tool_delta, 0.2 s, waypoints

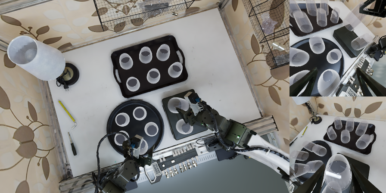R 169 759 50, -61 61 50, 73 18 66, 60. L -8 798 -125, 47 63 62, 88 -30 -37, 94. Camera 974, 0 99 11, 100 0 0

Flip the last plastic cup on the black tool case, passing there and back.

R493508495492498493460 L462483494513480531501
